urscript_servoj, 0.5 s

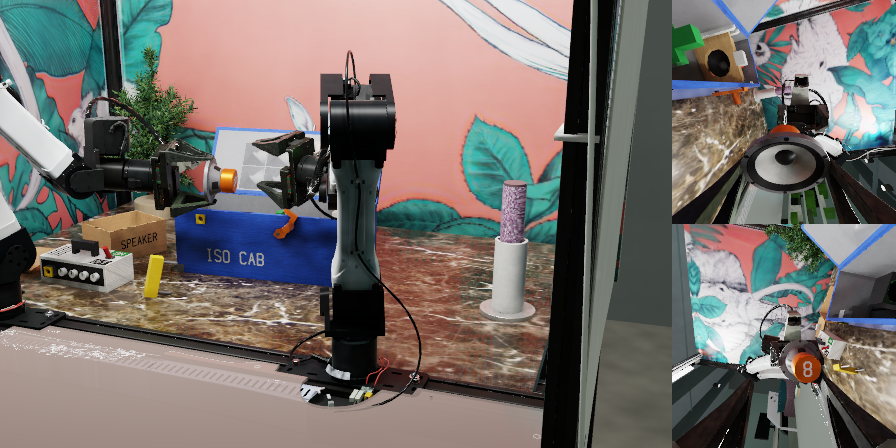R joints 22 72 29 49 -59 81, 244 -53 238, 18 98 3, 18 -1 -98, 69. L joints -33 70 21 46 46 -76, 227 42 208, 25 -97 -3, -19 -8 98, 80. Camera -973 -642 518, 90 34 -27, 35 -94 0
servoj([0.3764, 1.2552, 0.5065, 0.8537, -1.0211, 1.4192]) # right
rq_move(65) # right
servoj([-0.5693, 1.2218, 0.3739, 0.8108, 0.8016, -1.3337]) # left
rq_move(35) # left

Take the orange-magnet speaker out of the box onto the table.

rq_move(64) # right
servoj([-0.5683, 1.1844, 0.3721, 0.8977, 0.8144, -1.3388]) # left
rq_move(147) # left
